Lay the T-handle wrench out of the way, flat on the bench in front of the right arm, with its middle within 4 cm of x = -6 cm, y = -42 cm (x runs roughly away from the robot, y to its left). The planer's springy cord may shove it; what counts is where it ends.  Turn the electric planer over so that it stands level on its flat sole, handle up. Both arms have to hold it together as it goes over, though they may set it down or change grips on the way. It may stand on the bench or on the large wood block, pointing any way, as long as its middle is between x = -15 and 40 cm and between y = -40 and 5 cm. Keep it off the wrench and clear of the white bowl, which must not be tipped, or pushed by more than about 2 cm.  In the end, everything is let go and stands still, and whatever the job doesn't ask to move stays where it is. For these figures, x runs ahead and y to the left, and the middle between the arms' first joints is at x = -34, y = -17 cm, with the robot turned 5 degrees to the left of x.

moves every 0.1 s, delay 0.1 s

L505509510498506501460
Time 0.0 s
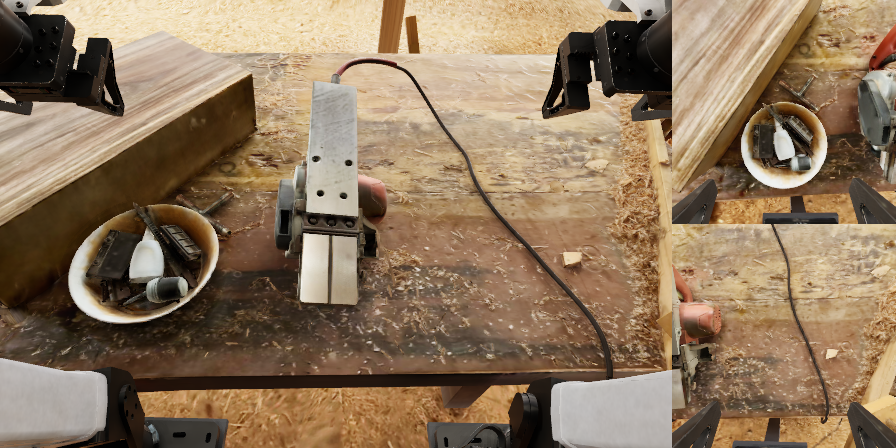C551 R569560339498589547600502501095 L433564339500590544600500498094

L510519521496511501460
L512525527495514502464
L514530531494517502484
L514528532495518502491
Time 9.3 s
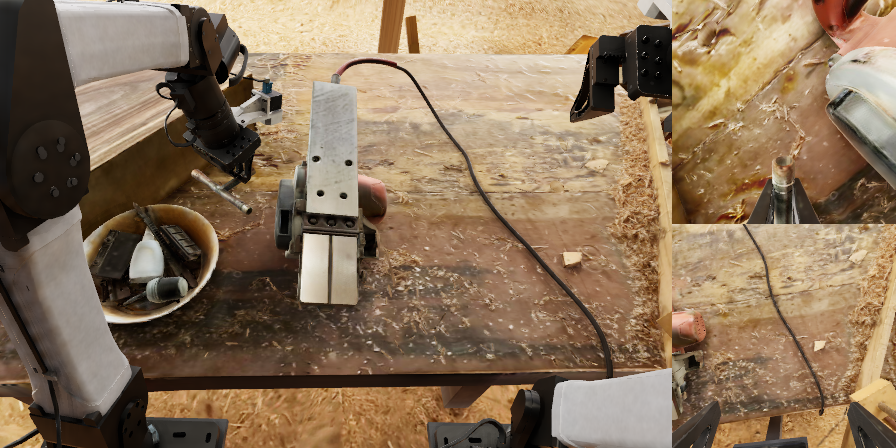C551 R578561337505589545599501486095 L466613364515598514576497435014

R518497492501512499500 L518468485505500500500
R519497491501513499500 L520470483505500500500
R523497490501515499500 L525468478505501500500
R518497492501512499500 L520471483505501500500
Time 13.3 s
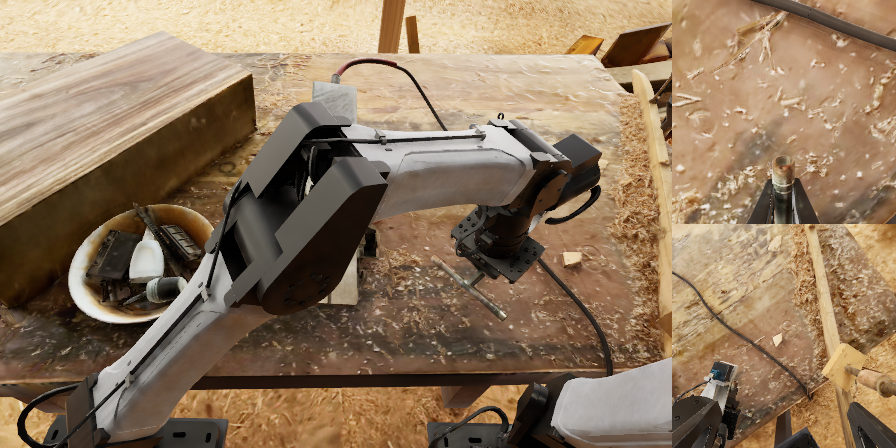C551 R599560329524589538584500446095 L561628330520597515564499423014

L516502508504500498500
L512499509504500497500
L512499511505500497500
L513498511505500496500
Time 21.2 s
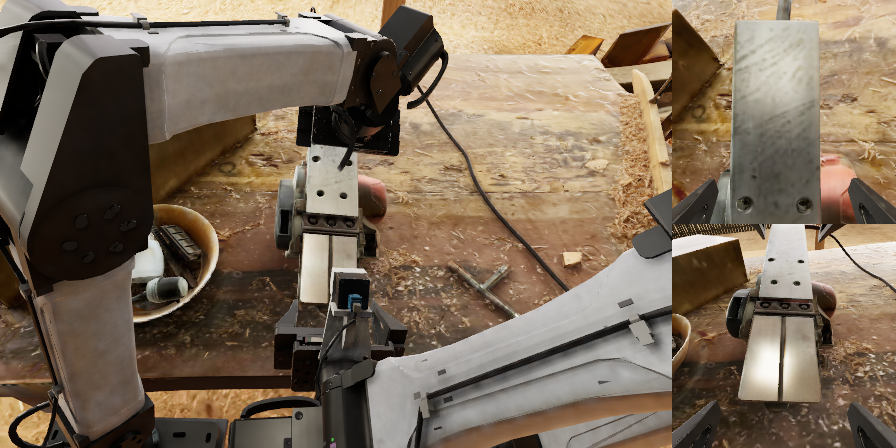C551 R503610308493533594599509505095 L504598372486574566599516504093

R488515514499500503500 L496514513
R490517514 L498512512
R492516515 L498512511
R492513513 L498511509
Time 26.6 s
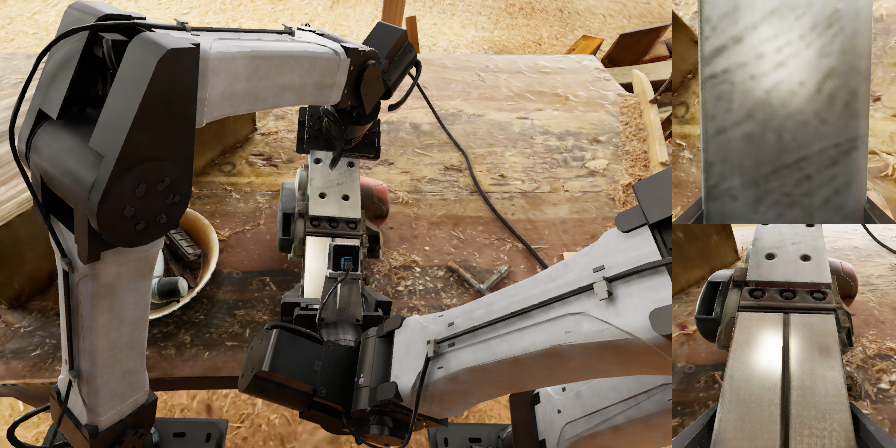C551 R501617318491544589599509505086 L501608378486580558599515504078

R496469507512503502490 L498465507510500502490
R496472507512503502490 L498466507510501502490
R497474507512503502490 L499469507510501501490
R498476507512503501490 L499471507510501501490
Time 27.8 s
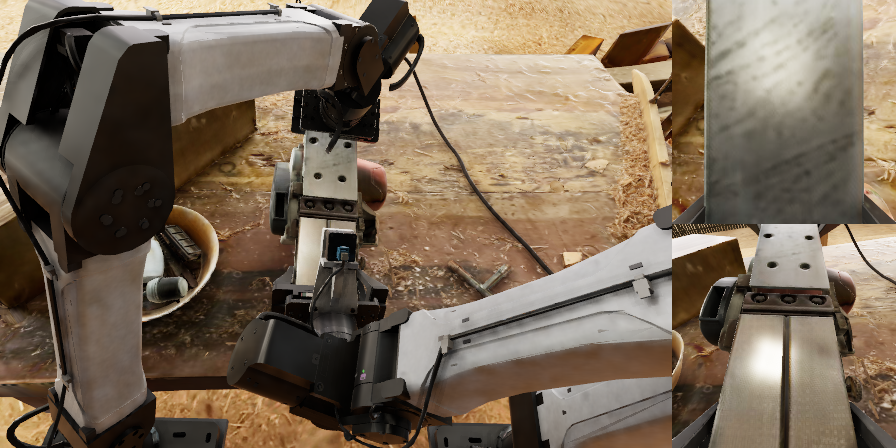C551 R499609319491535593599512505086 L500599380484575564598518503078

R504502500 L504504502
R504502500 L503504502
R504502500 L503504502
R504502500 L502504501
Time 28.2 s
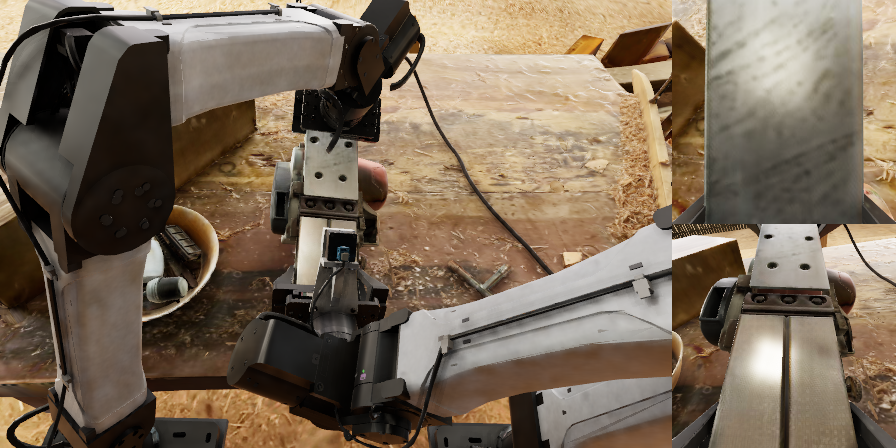C551 R499609319491535593599512505086 L500599380485575564598518503078

R504502500 L502505501
R503502500 L502505501
R503502500 L502505501
R503502500 L502504501
R503502500 L501504502
R503502500 L501504502
R502502500 L501504501
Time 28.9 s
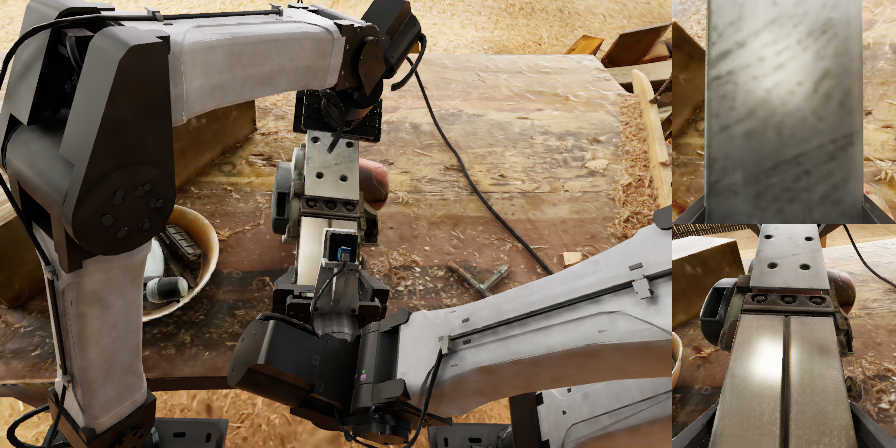C551 R500609319492534594599512505086 L501599380485575564598518503078

R502501501 L500503501
L499502502
L498501501
L498500501
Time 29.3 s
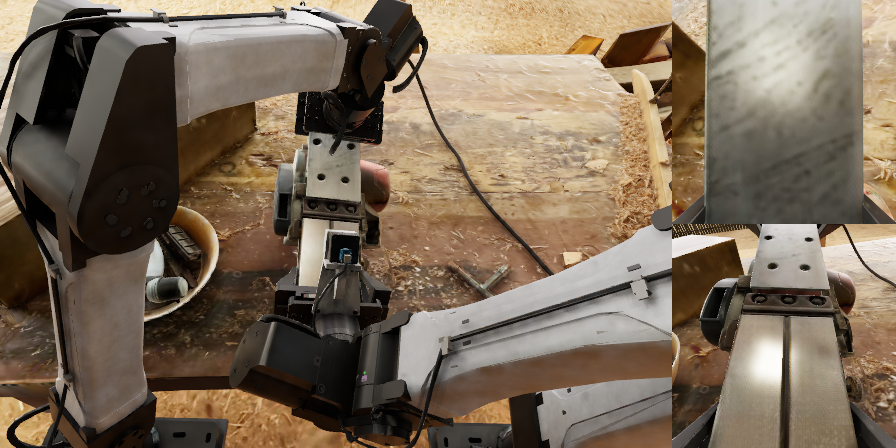C551 R500610319492535593599511504086 L501600380485575564598517502078

L498500501
L498500501
L498500501
L498500501
L498500501
L498500501
R502499504500501495490 L499500505500499495490
R504498507499501491490 L500500508500499491490
R509497513499502484490 L503500514500499483490
R511494518498502478490 L504499519499500478490
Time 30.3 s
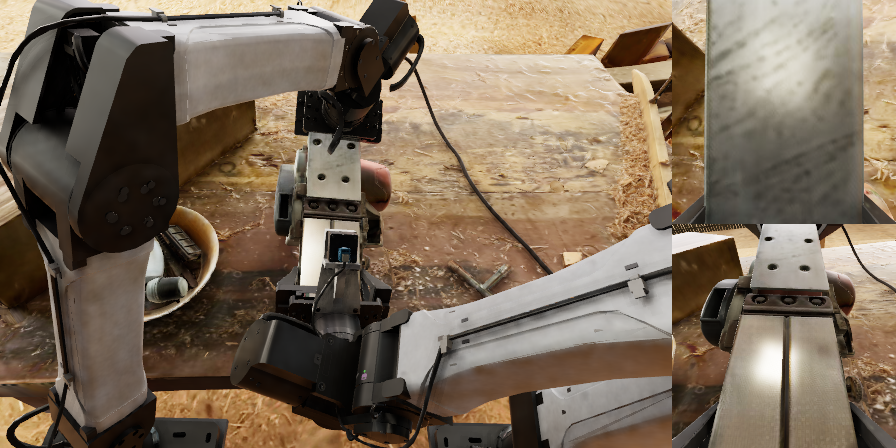C551 R501610320493535594600507504086 L501600381488577563599513502078

R512493521497502474490 L505498523499500474490
R512492522497502472490 L507498524499500472490
R514493522496502471490 L509499524499500470490
R516494522497502470490 L510500525499500469490
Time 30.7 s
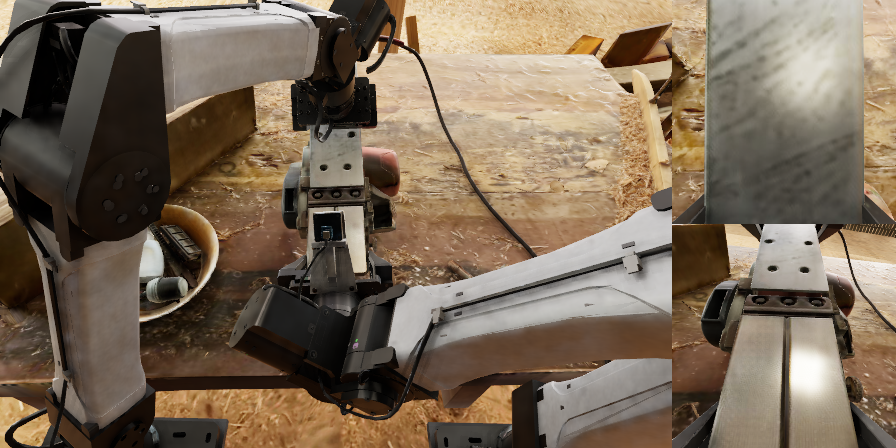C551 R503609325502537593599486503086 L502601386506579561600492501078

R518493523497502468490 L512499525499500467490
R519492523497502467490 L514498525499500466490
R520491523497503466490 L516497525499500465490
R520491523498503465490 L518497524499500464490
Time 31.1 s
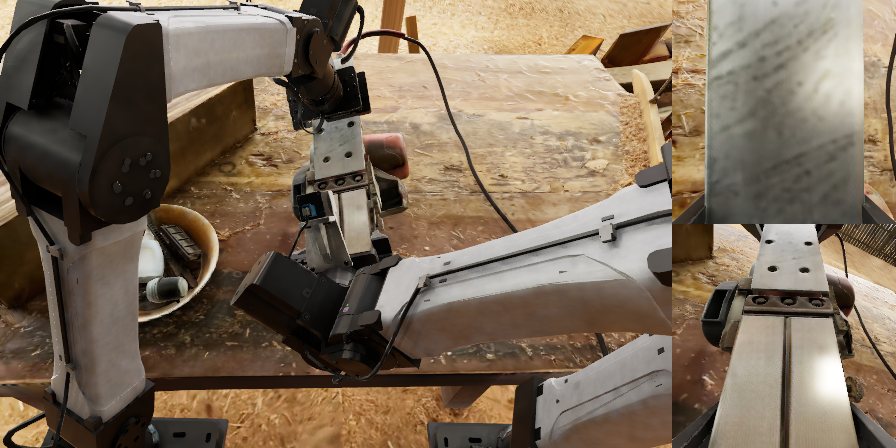C551 R506608332512538592593464503086 L504603393525578558595469501078

R521491522498503464490 L519497524499500463490
R522491522498503463490 L519496524499500462490
R523488522499503462490 L521491524498500461490
R524484523500503462490 L522486524499500460490
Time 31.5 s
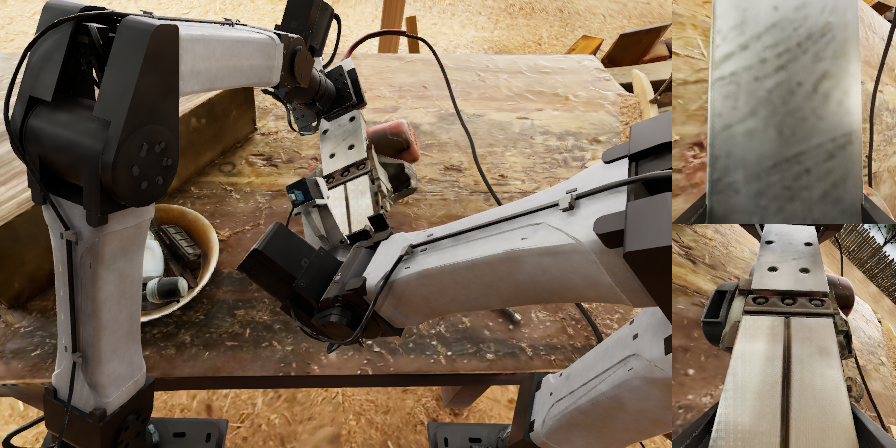C551 R509609339522539589582443506086 L507607400542571556585447503078

R524481523501503461490 L523481523499501459490
R525481523502504460490 L524479523499502458490
R526483522502505459490 L526480522499503457490
R526485521502506460490 L527479521499505457490
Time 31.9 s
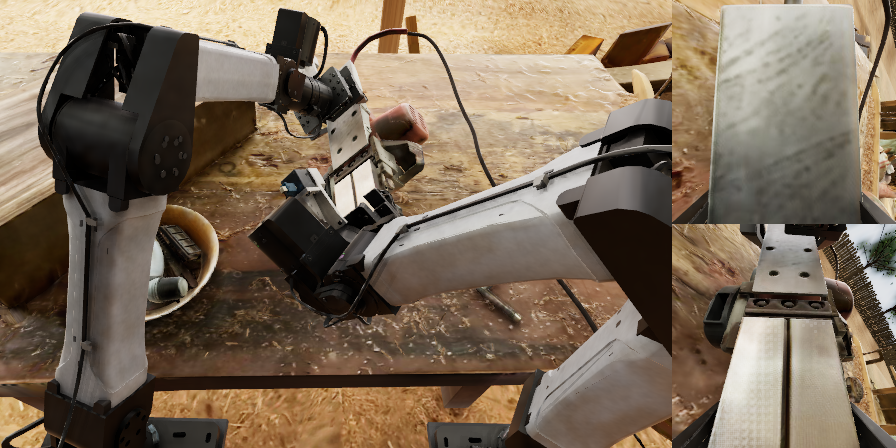C551 R513608346529535589563423509086 L510610408557559557569428507078

R526491517502506465490 L525482516499506461490
R524497513502507470490 L522485511499508466490
R522504506502507479490 L516487504499508474490
R520508502502507487490 L511490499499508481490
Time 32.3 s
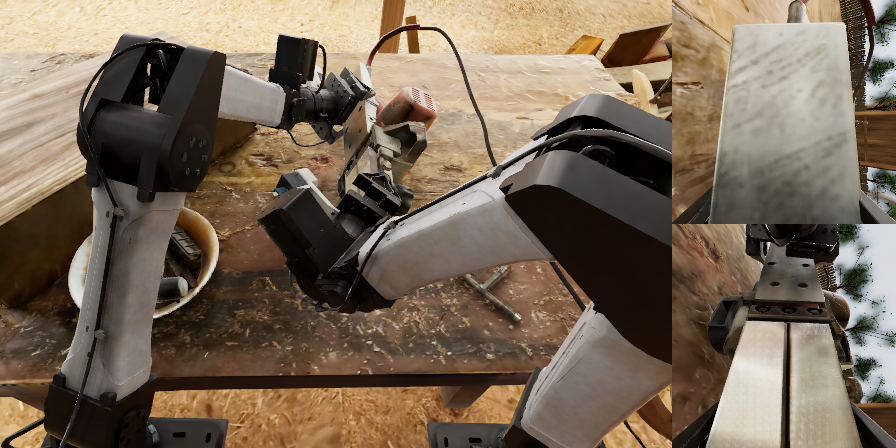C551 R514608352536525590538408510086 L516613414569543559547412508078

R519510499502507492490 L506492496499508486490
R519510497501506494490 L504494494498507488490
R518512497501506495490 L503497494498507489490
R518514496500506496490 L502501493497507490490
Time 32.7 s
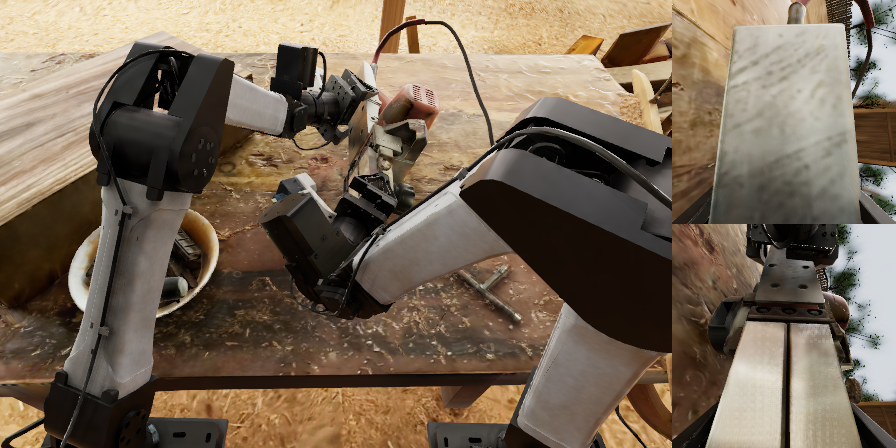C551 R515609353538520590532406508086 L518613416572537559542409506078

R518516496500506497490 L501504493497507491490
R518516496499505498490 L500505493496506491490
R518517496499505498490 L499507492495506492490
R518516495498504498490 L499507492495506492490
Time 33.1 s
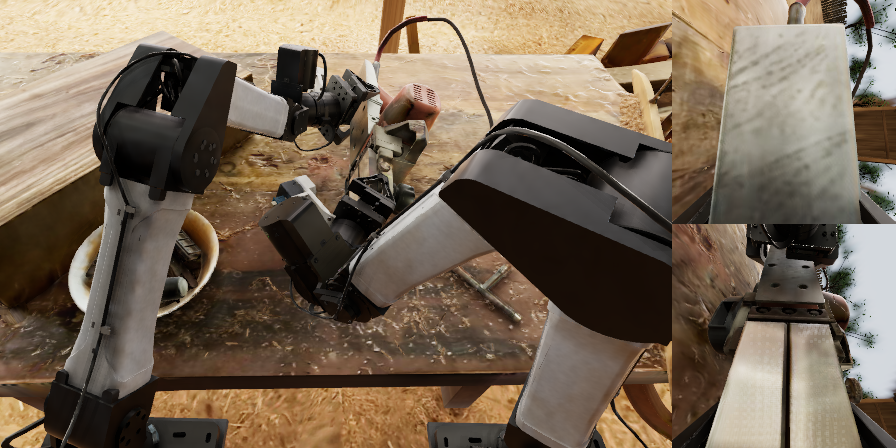C551 R515610353539518590531405506086 L519612416573535558540409504078

R518515495498504499490 L498507492495506493490
R518515495498504499490 L498507492494505493490
R518515495498504499490 L498507492494505493490
R518515495498504499490 L498507492494505493490
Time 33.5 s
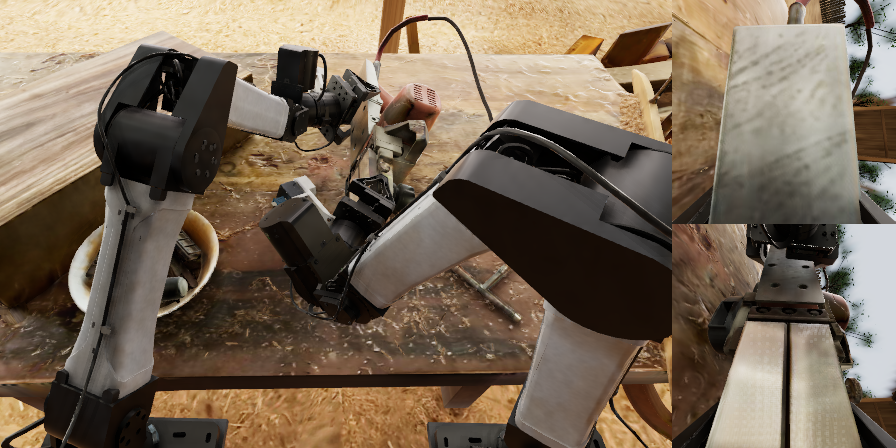C551 R515610353540518590530405505086 L519612416574534558540408503078

R517514495498504499490 L497507492494505493490
R514513496497503499490 L497508493494504494490
R511512497497502499490 L496508494495503496490
R507510498497501500490 L496508496495501497490
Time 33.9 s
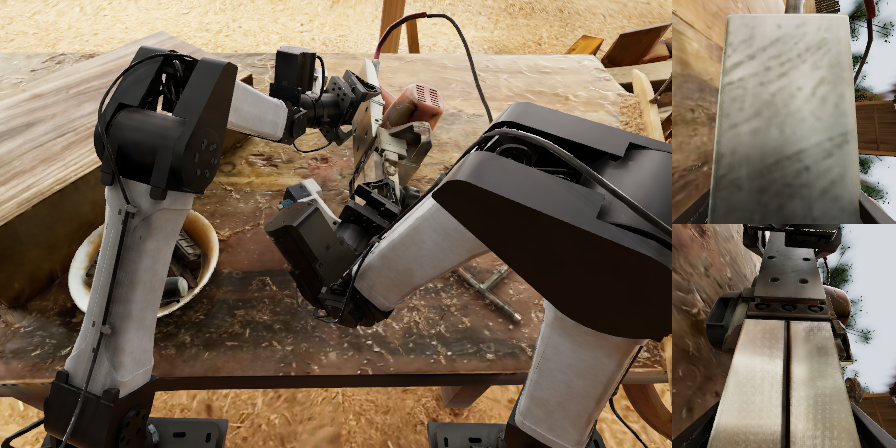C551 R517611352542517589530405504086 L520612415577531555536407502079

R505509499 L496509497494500498490
R502508500 L496509498494499499490
R500507500497499500490 L496509499494499500490
R499507501497498500490 L496510499494498500490
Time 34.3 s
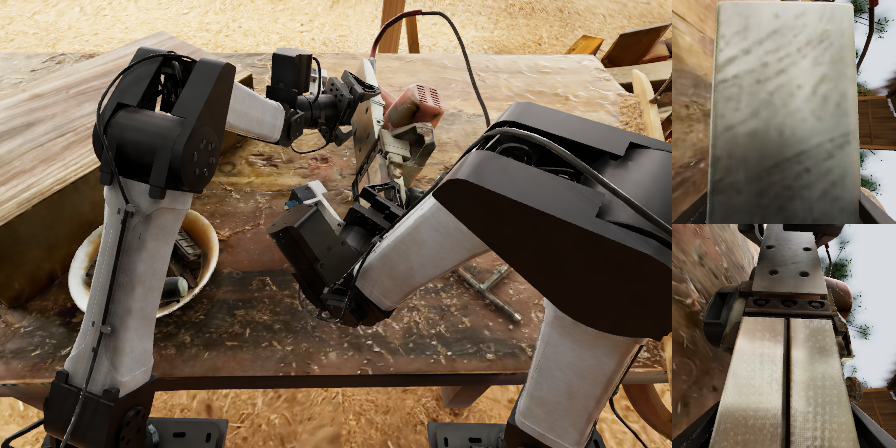C551 R519612352545517588530405503086 L520611414580529553534406500078

R497506501497498500490 L496510500494498501490
R496505501498497500490 L496510500494497501490
R496505501498497500490 L496510500494497501490
R496505501498497500490 L496510500494497501490
R496505501498497500490 L497509500494498501490
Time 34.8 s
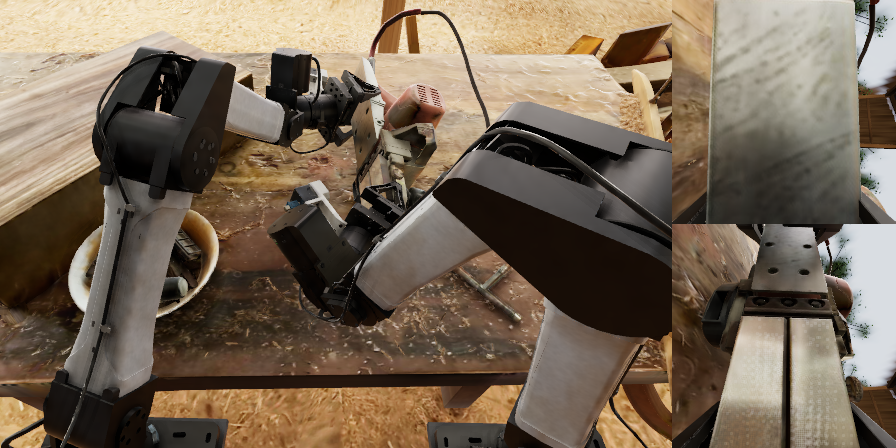C551 R520612352545517588530405503086 L520611414580528553533406500078

R496505501498497500490 L497510500494498501490
R496505501498498500490 L497510500494498501490
R496505501498498500490 L496510500494497501490
R497504501497498500490 L497510500494497501490
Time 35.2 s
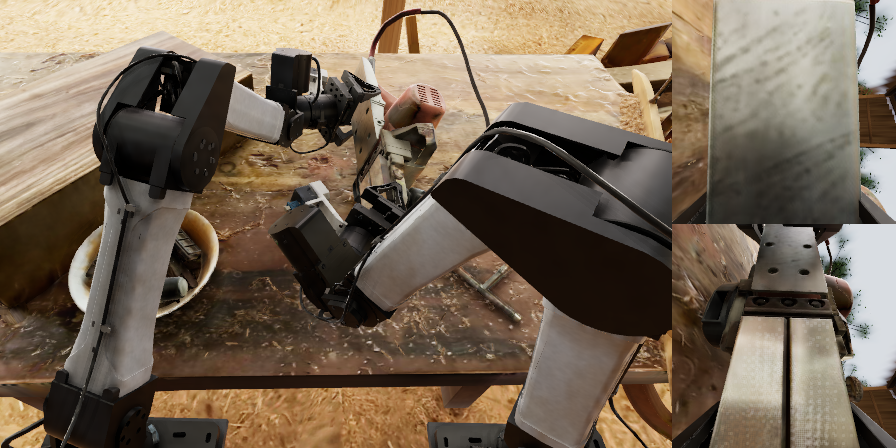C551 R520612352545517588530405503086 L520611414580528553533406500078

R496504501498498500490 L497510500494497501490
R496504501498498500490 L496510500494497501490
R496503501498498500490 L497509500494498501490
R496504501498498500490 L497509499494498501490
R496504501498498500490 L497509499494498501490
R497503501498498500490 L497509500494498501490
R496503501498498500490 L497509500494498501490
R496503501498498500490 L497509499494498501490
R497503501498498500490 L497509499494498501490
R497503501498498500514 L497509499494498501490
R497504501498498500509 L497508500495498500490
R496504501498498500508 L497507500495498500490
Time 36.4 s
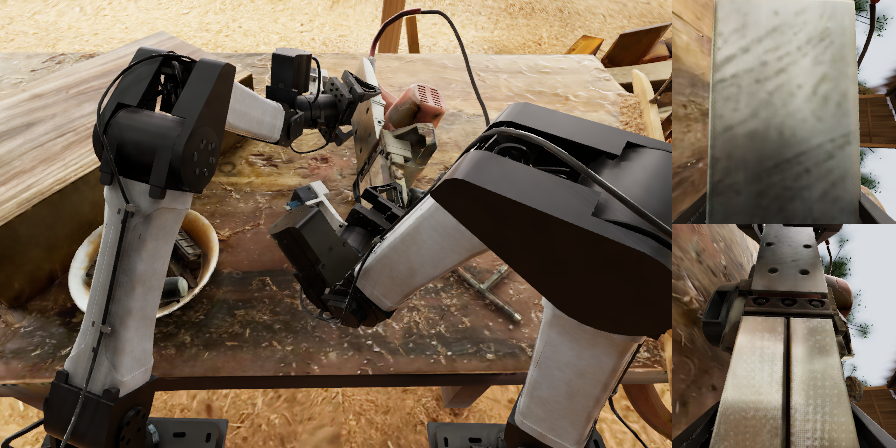C551 R521612352546517587528404503090 L520611414580529553534406500078

R492502501499497504500 L497508498496498500490
R491502501500496505500 L497507498497499500490
R491501501500496506500 L497507498497499500490
R487499491501492505500 L497507498497499500490
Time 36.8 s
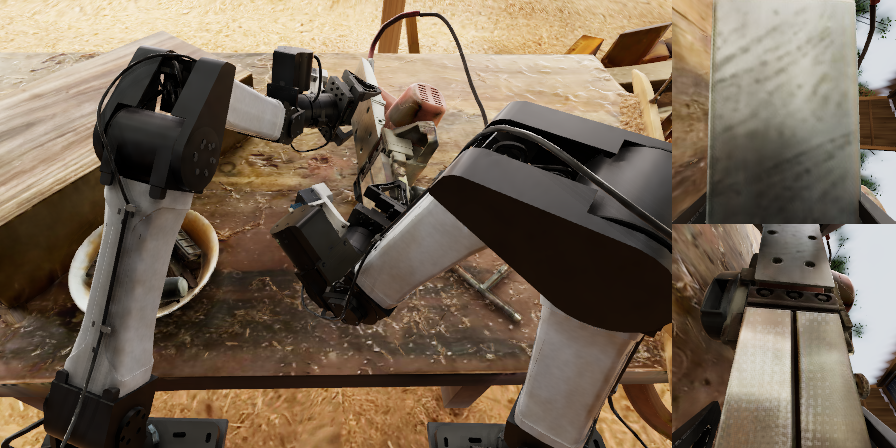C551 R522613352548516586525403504095 L520611414580530553534406502078

R483496482503488505500 L497507498497499499490
R478490471500485507500 L497507498497499499490
R474483464497483508500 L497507499497499499490
R500500500500500500500 L497506499497498499490
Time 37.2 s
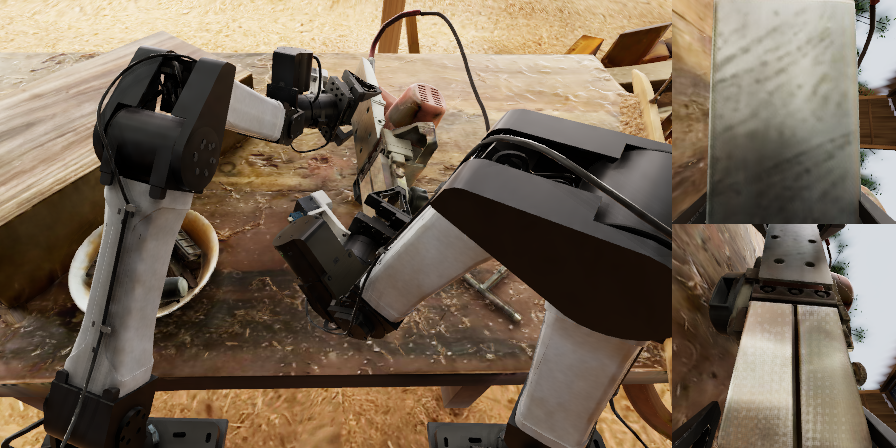C551 R521613349544516588526404505095 L520611414580529553534406501078

R500500500500500500500 L498506499496499500490
R511507515502506498500 L499506497
R507506509 L500505497
R504507508 L501504497
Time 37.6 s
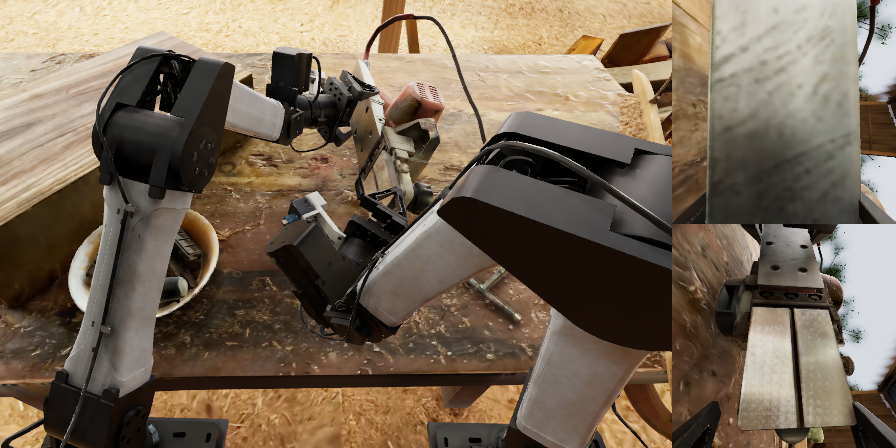C551 R520611347544513589525403502095 L519612414578531554533406505078

R503508506496498501500 L501504497
R502509506496498501500 L501503497
R502509506496498501500 L501503497
R503505506496498501500 L501503497
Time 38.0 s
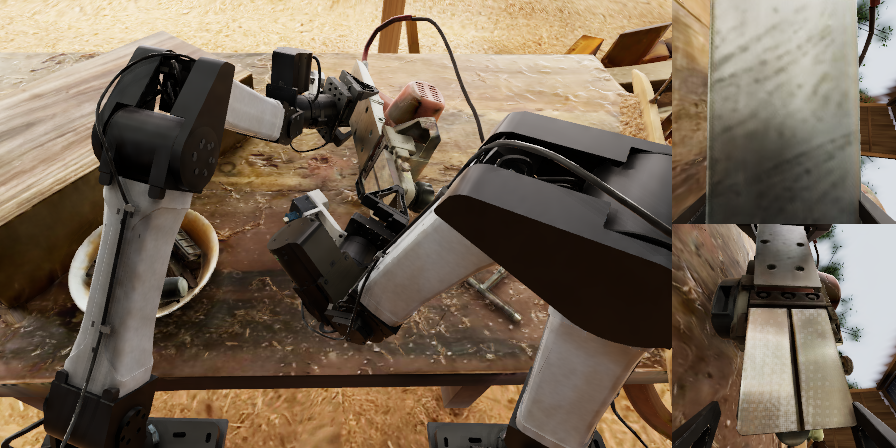C551 R520611348545513589525403501095 L519612414578531554533406506078

R505502506496498501500 L501503497
R503500502496496500500 L501503497
R501498498497494501500 L501503497
R494496489498490502500 L501503498
R487493482500487503500 L501503499
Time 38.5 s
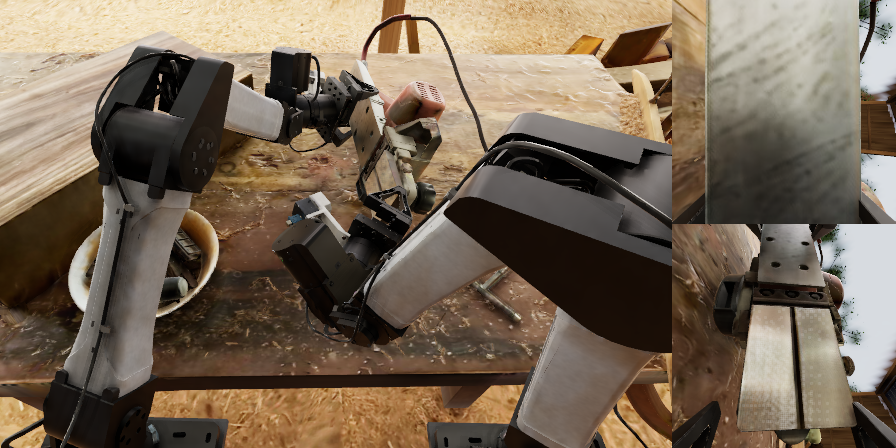C551 R521611347543515589524403505095 L519612414579530553533406505078

R488486477497487511500 L501504500
R489479475493487518500 L500505501
R504476483493490528500 L498506501497497500490
R522479491493494533500 L499506501498497500490
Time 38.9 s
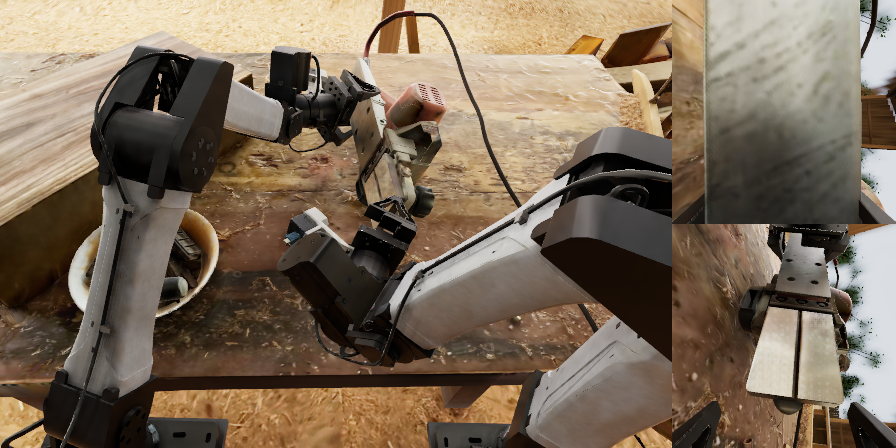C551 R518610340527525593531406516095 L519611414580530552533406502078

R533488496493496535500 L500505501
R536490500493498536500 L500504500
R530487504495496538500 L501503500
R526485506496495538500 L501503499
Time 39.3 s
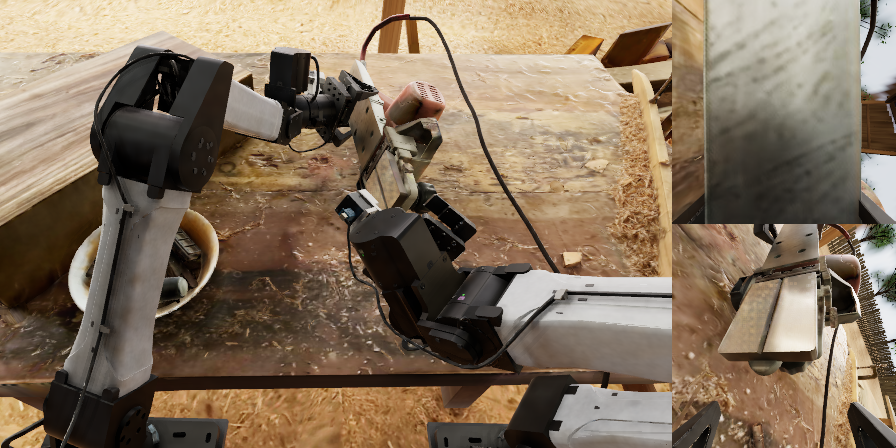C551 R530607338517540590555420525095 L519612414579530553532406505078

R523488511496493538500 L502503499
R520490515496490538500 L501503500
R516492523496488538460 L502503500
R511491528497485538460 L502503500
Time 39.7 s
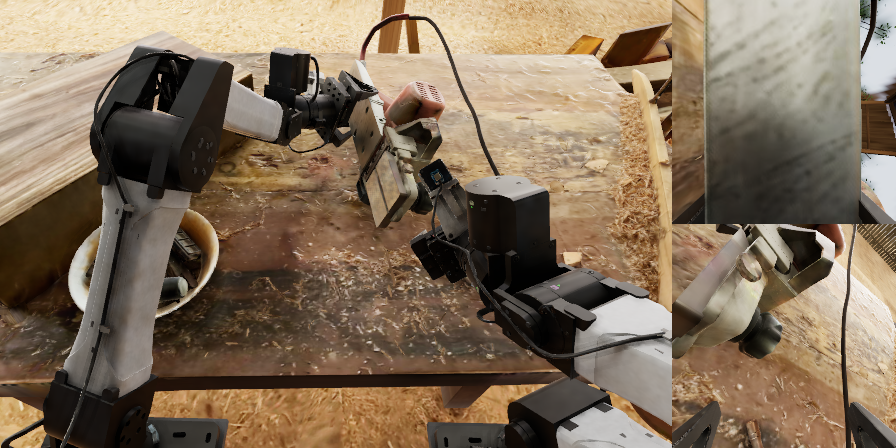C551 R547607341502552586584453526085 L519612414579530553532405505078

R506488539500482538460 L501503500
R504475553506482538460 L501503500
R507464565512483537464 L501502500
R512460569515485535484 L501503500
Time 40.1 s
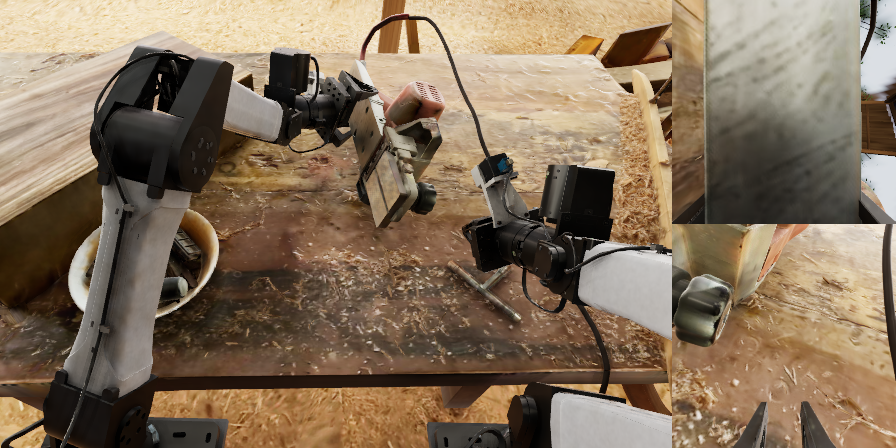C551 R557619348475564573594499533019 L519612414579530553532405505078

R515460570515486533500 L501502500
R517466567512487531500 L501502500
R512471564508488530500 L501502500
R507475561505489530500 L501502500
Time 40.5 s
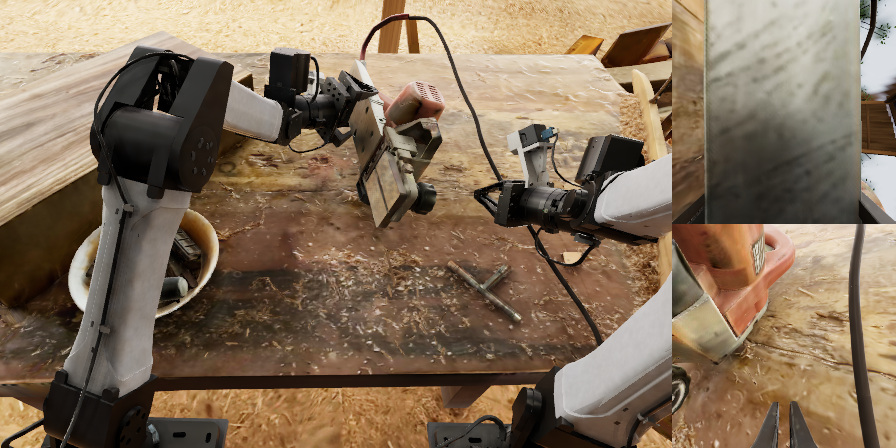C551 R565618368448549570585535539010 L519612414579530553532405505078

R496478558501490529500 L501502500
R490482556497490529500 L501502500
R483484553495491527500 L501502500
R476485552494491526500 L500502499
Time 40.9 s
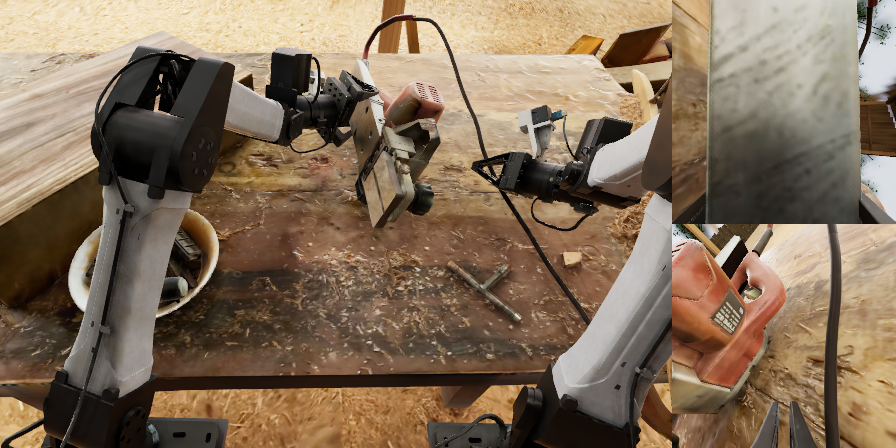C551 R567620386430533564566563540010 L519612414578530555533406504078

R471485548495491523500 L500503498
R473484546496492520500 L499503498
R479482542498493517500 L499503498
R483481540500495515500 L499503498
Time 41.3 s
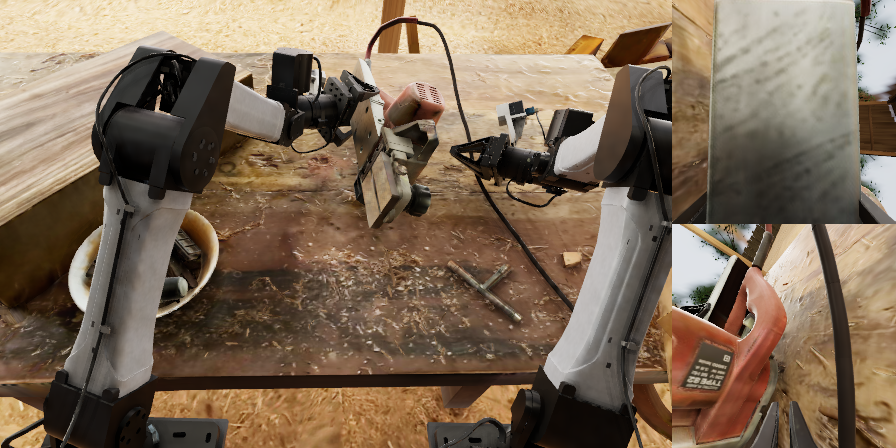C551 R560623399418520554543584534010 L519612414578530555534406503078

R485481535502496512500 L499503498
R486482531503497509500 L499502498
R488481526505497506540 L500502498
R489482523506498504540 L500502498
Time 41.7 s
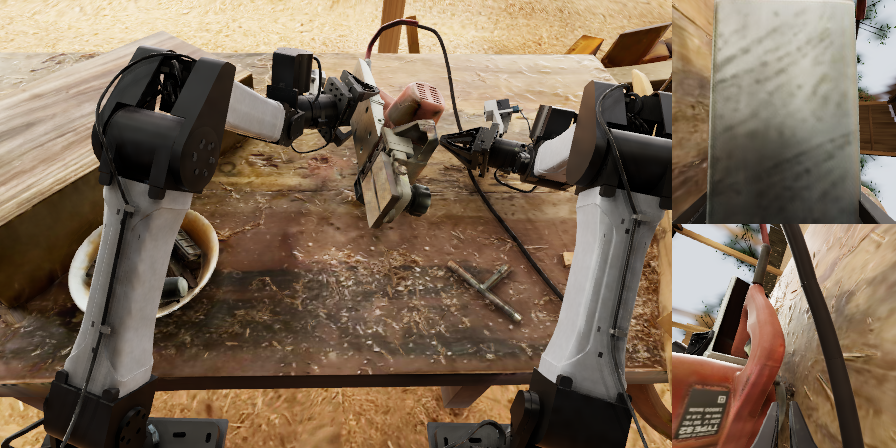C551 R557624407414511549527592527020 L519612414578530555534406503078

R492484517508499501539 L499502498
R495493514507502498519 L500502498
R497495511507503497510 L500502498
R500499511507504496500 L500502498
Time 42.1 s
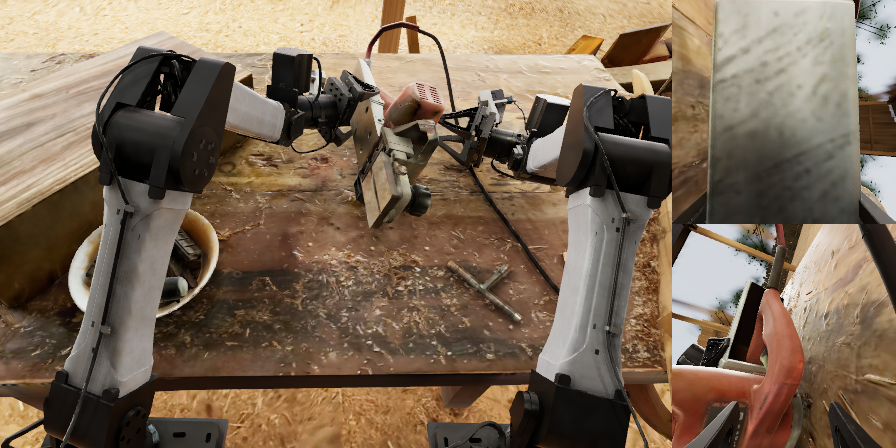C551 R554620410411505545520594529067 L519612414578530555534406503078

R500499512507505496500 L500502498
R500499512507505496500 L500502498
R500498511507504496500 L500502498
R501497509506503497500 L499502499
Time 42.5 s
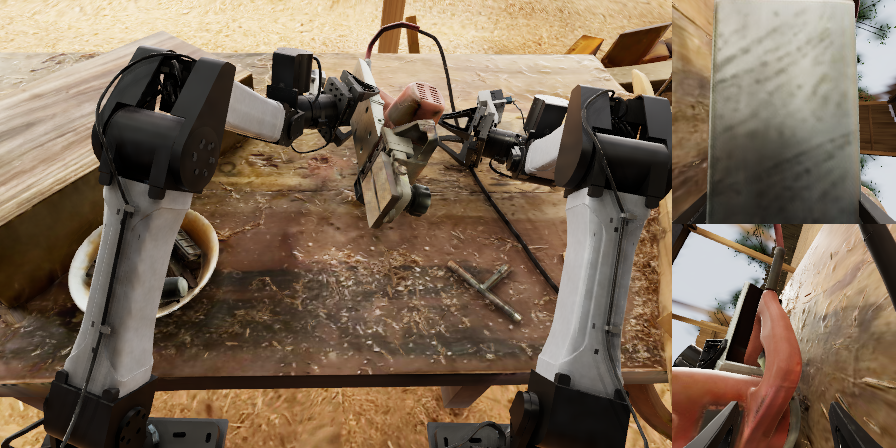C551 R554620410411506546521593530067 L519612414578530555534406503078

R501497507505503497500 L499502499
R500497505504502498500 L499502499
R500497502503500499500 L500502499
R500497500 L499502499
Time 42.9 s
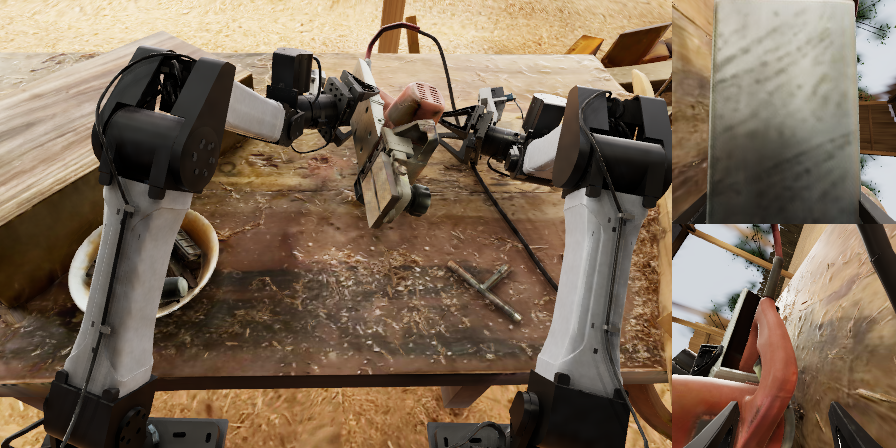C551 R554620412413506549525591532067 L519612414578530555534406503078

R500498498 L499502499
R500498498 L500502499
R500499498 L500502499
R500498498 L499502499
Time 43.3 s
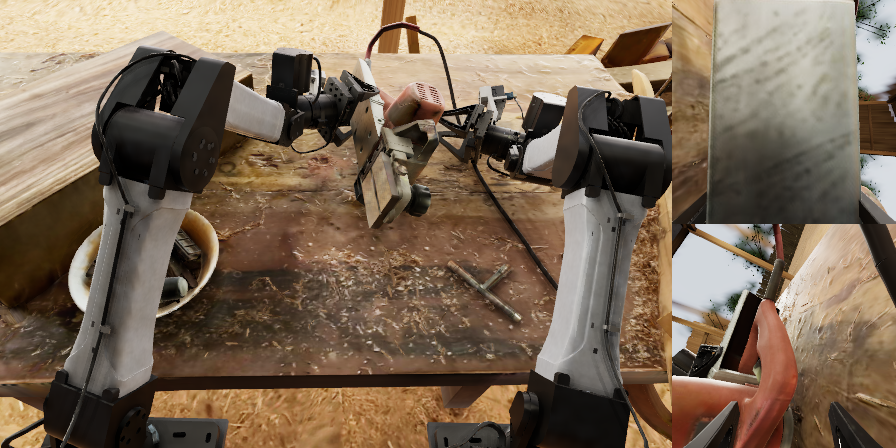C551 R554620413413506549525591534067 L519612414578530555534406503078

R500499498 L499502499
R500499498 L500502499
R500499498 L500502499
L500502499
L500502499
R488501502498500499500 L500502499
R477502506497500498500 L500502499
R477502506496500498500 L500502499
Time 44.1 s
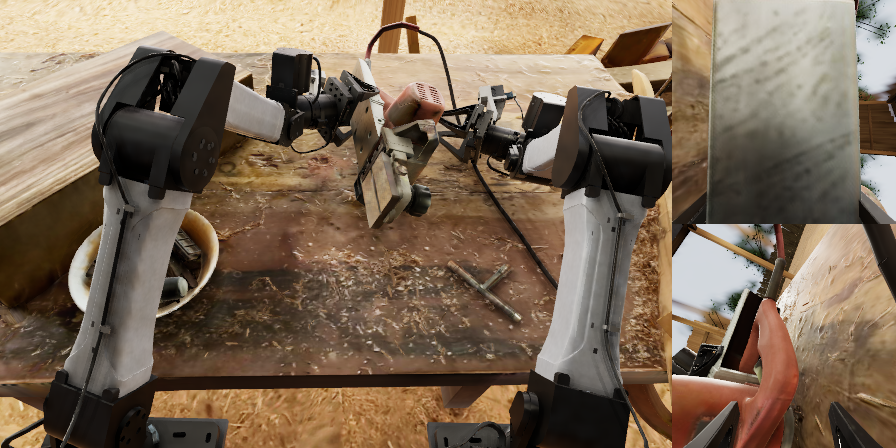C551 R553620413413506549525591533067 L519612414578530555534406503078

R474501509497500498500 L500502499
R478501511498501498500 L500502499
R486501510498503498500 L500502499
R487504509498503499500 L500502499
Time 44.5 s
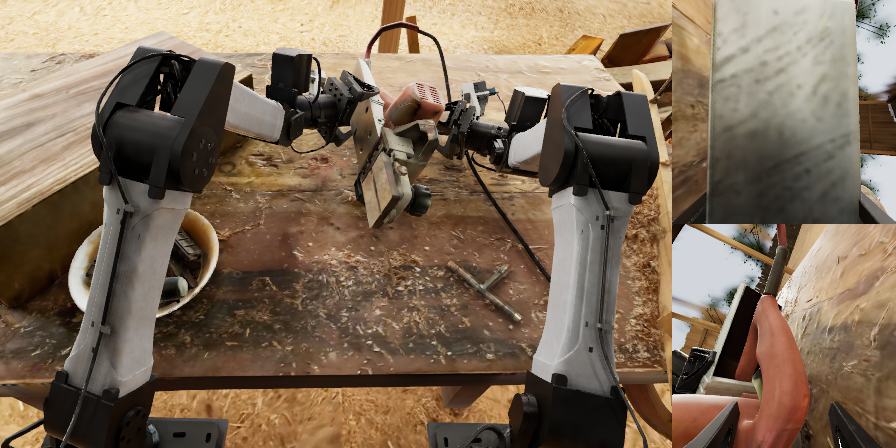C551 R546619415412508547526591533067 L519612414578530555533406503078

R488507508497503499500 L500502499
R488506509497502500500 L500502500
R490504508 L500502500
R490503507 L500502500
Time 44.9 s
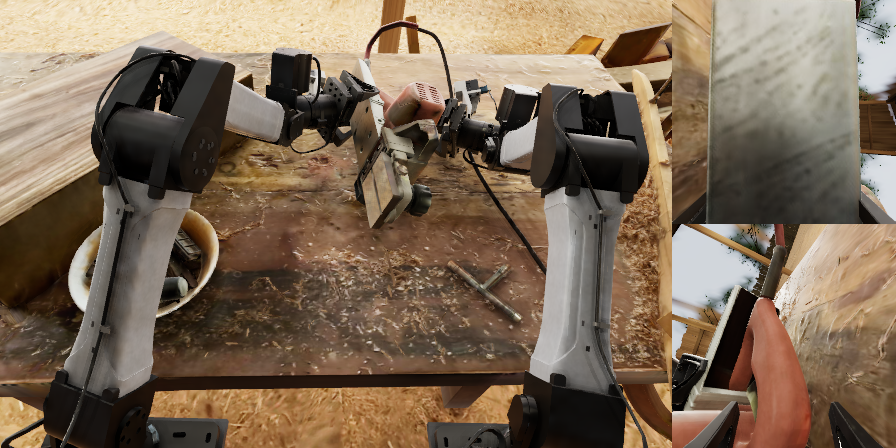C551 R543620417412509547527591533068 L519612414578530554533406503078

R491503506498502500500
R491503506
R490503507
R489503506
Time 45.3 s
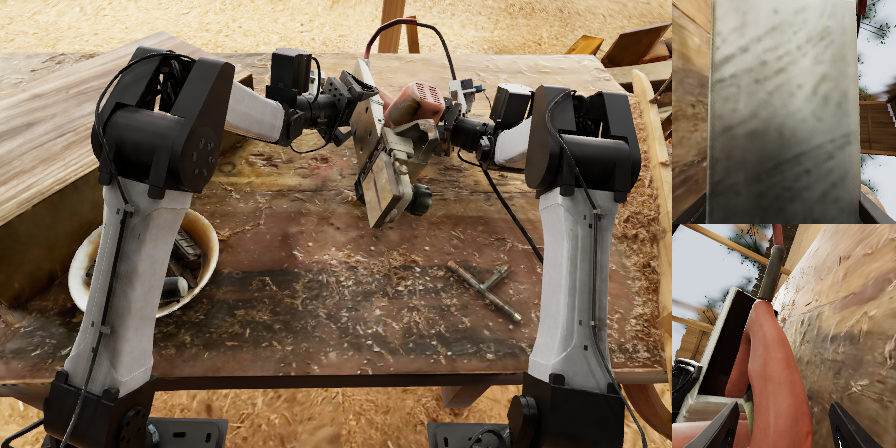C551 R541621418413509548527591532068 L519612414578530554533406504078

R492503505
R493503503
R493503502
R493503502
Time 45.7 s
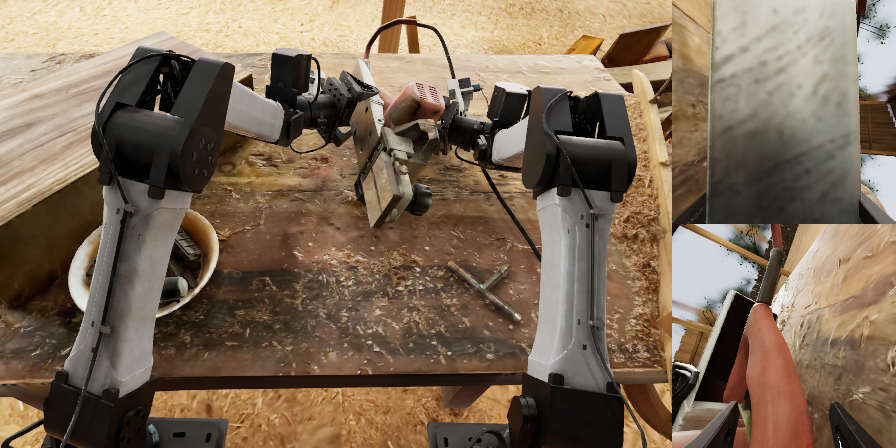C551 R540621419413510548528591532068 L519612414578530554533406504078

R493503502
R494503501
R494503501
R495503500
R495503499
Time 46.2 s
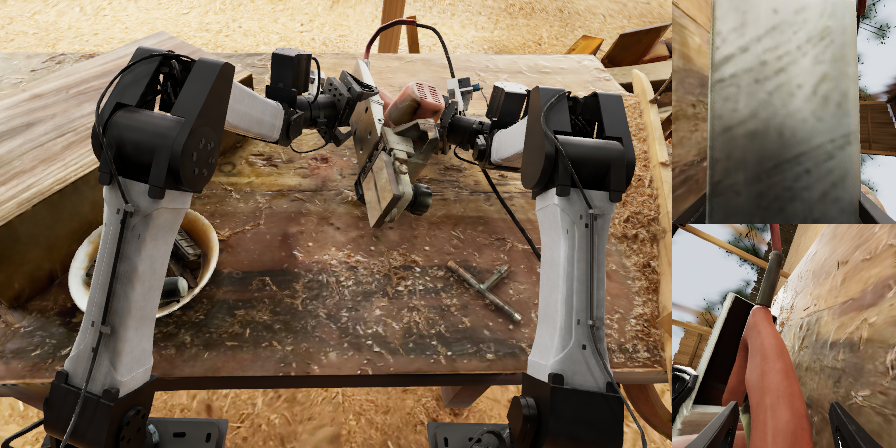C551 R540621420414510549528591531068 L519612414579530554533406504078

R495503499
R496502498
R496502498
R496503498
R496502498
R496502498
R496502498
R497502498
R497502498
R497502498
R497502498
R497502498
R497502498499499500460
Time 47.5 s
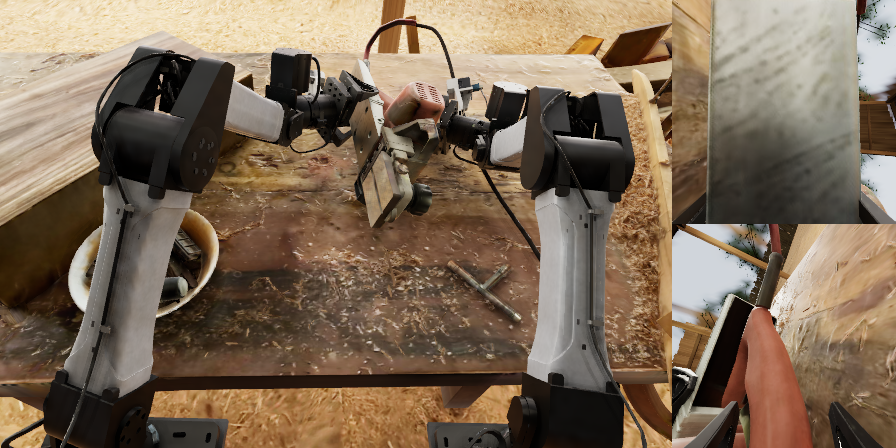C551 R540621420414510550528591531068 L519612414579530554533406504078

R497502499499499500460
R502504499499500500460
R503506499500501499460
R503506499501500499460
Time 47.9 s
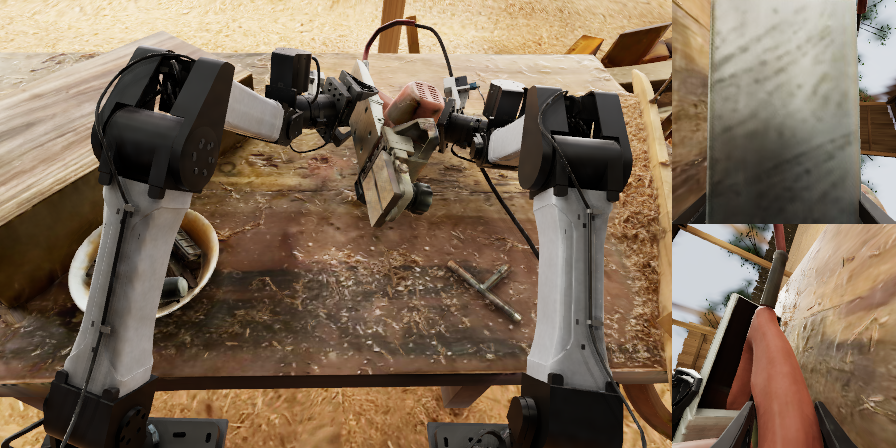C551 R538620420413509548526592530045 L519612414578530554533406505078

R503506499501501499460
R503506499
R503506499
R503506499
R503506499
R503506499
R503506499
R503506499
R503506499
R503506499
R503506499
R503506499
R503506499
R503506499
R505502498501503498490 L502497499501503500490
R506498496501505497490 L503494498501505499490
R510497493502509496490 L505494498502509498490
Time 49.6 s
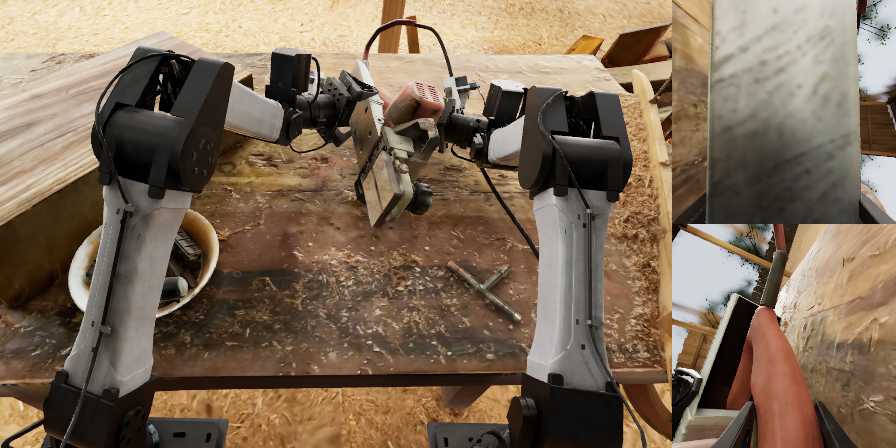C551 R538620420413509549527592530045 L519612414579530554533406505078

R512497491502512495490 L507494497502512497490
R514497489503513495490 L509494496503514496490
R515497488503513495490 L510494495503515496490
R515497486503513495490 L511494493503516496490
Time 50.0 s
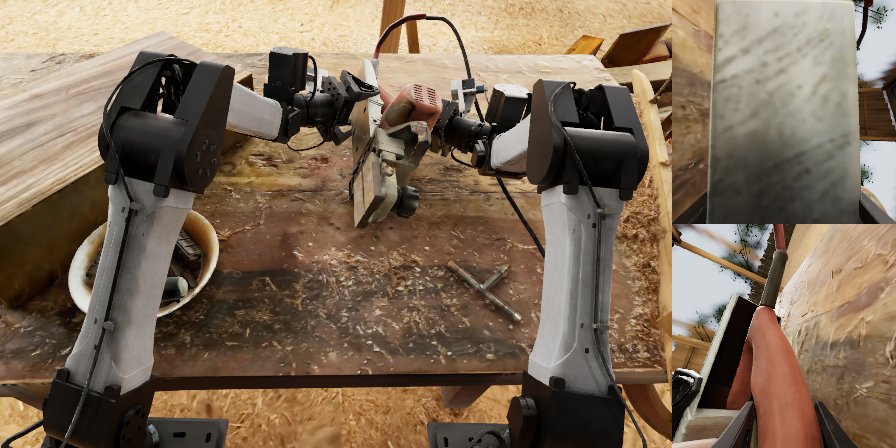C551 R540619418420511559533590528045 L520612414584527547531405499078

R516497485502513495490 L512494492502516496490
R516498483502513495490 L513494490501516496490
R516498483501512495490 L513495490501516496490
R514499486500508496490 L511495490500513496490
